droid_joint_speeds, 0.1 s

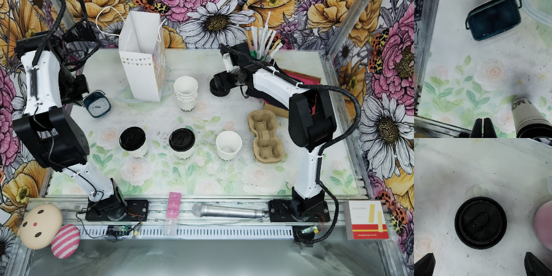R joints 26 117 91 -26 0 0, 485 -70 112, 56 26 -79, 43 -90 0, 88. L joints 21 99 98 -85 0 -1, 304 421 200, 8 3 -100, 37 -93 0, 5. Camera -183 24 889, 46 -2 -89, 0 -100 2

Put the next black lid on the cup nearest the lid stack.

[0.00, 0.36, 0.25, 0.13, 0.00, 0.00, 0.07, 0.00, 0.00, 0.00, 0.00, 0.00, 0.00, 0.95]
